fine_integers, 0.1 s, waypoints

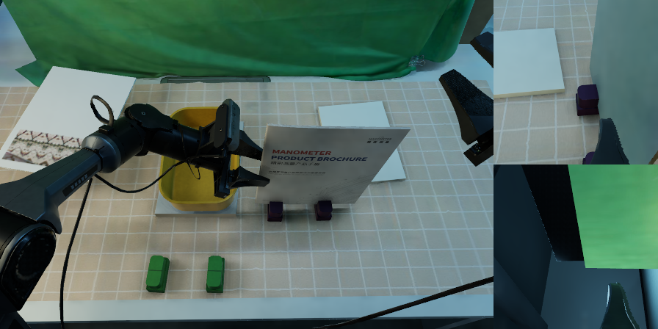R 266 -212 475, 84 53 12, 7 12 -99, 45. L 326 -15 175, -3 -88 -48, -100 4 -1, 46. Camera -4 5 732, 52 1 -86, 1 -100 -1
26633,-21226,47451,-12890,7637,-7698,4469,32587,-1519,17495,15305,-15944,9178,4613

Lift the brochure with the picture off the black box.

26584,-21200,47469,-12977,7654,-7639,4494,32526,4201,19283,16337,-16407,9550,4514
